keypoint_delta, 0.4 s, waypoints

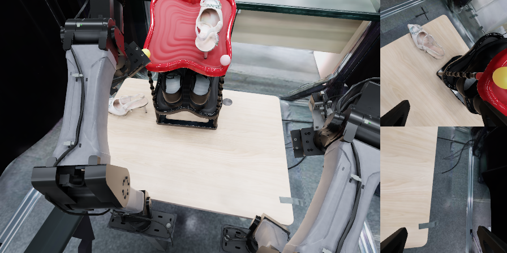R 337 449 290, 32 83 47, 95 -31 -9, 92. L -183 368 473, -11 79 61, 73 -36 59, 91. Camera 700, 0 79 61, 100 0 0

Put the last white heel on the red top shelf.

R500500500495501500504499500 L442584584483549463564533386
